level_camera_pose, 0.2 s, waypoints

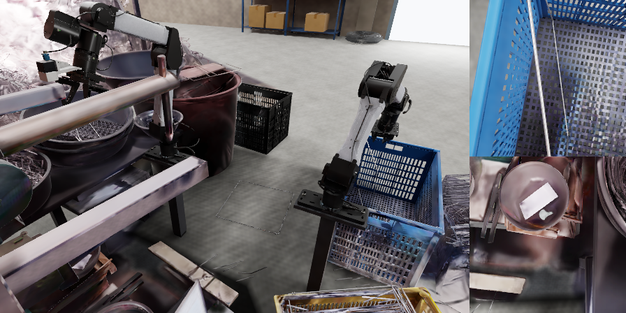R -428 297 756, -24 88 -42, -87 0 49, 95. L 608 592 1101, 12 90 42, 94 3 -33, 34. Camera 1013, 0 52 85, 100 0 0
R393574439476588458413500549095 L652648525512590542594503467034

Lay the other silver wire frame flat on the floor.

L653650531510588545597502475035
